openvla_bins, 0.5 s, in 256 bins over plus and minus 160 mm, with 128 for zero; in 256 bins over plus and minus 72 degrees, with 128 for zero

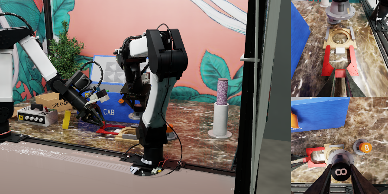R -24 37 1320, 14 77 62, 93 10 -35, 42. L -172 104 1386, 75 66 -5, -30 26 -92, 22. Camera 518, 0 -96 -27

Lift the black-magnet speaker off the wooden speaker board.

197 143 85 128 142 134 0 128 128 128 128 128 128 0
